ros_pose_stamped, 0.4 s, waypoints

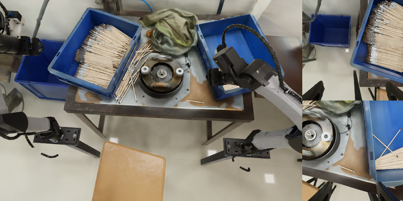R 245 -244 231, 48 13 -87, 23 -97 -2, 68. L 276 494 300, 50 -1 -87, 1 -100 2, 93. Camera -173 1 992, 36 1 -93, 7 -100 1
right_pose: {position: {x: 0.2448, y: -0.2445, z: 0.2310}, orientation: {x: -0.961, y: -0.108, z: -0.253, w: 0.037}}
right_gripper: {position: 0.0677}
left_pose: {position: {x: 0.2765, y: 0.4944, z: 0.3004}, orientation: {x: 0.966, y: 0.010, z: 0.257, w: 0.008}}
left_gripper: {position: 0.0932}

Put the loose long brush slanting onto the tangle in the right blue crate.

right_pose: {position: {x: 0.2389, y: -0.0819, z: 0.1939}, orientation: {x: -0.950, y: -0.099, z: -0.292, w: 0.056}}
right_gripper: {position: 0.0525}
